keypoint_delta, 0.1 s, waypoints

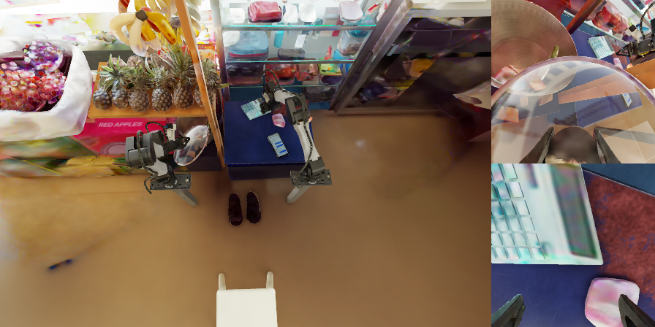R 150 1362 853, -13 98 17, 93 6 37, 87. L -335 1215 572, 55 57 61, 79 -59 -16, 40. Camera 1498, 0 94 33, 100 0 0

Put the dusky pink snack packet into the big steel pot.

R533512506513508473531501457 L500499501470524505533477492
